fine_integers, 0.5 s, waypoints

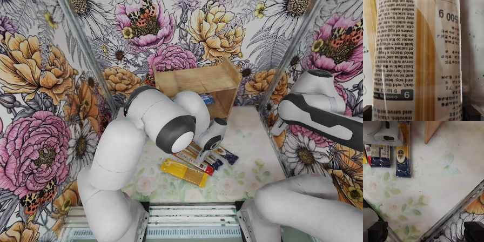R 309 -394 319, 0 0 -100, 74 -67 0, 78. L 310 -97 29, -16 15 -98, 73 -64 -22, 77. Camera -131 58 881, 65 -1 -76, -1 -100 0
30917,-39435,31904,-28719,-12696,-95,7800,30964,-9746,2894,-26742,-12136,1274,7742

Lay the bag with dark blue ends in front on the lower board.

30921,-39434,31909,-28730,-12674,-72,7768,31077,-10036,2805,-26664,-12219,1366,7800
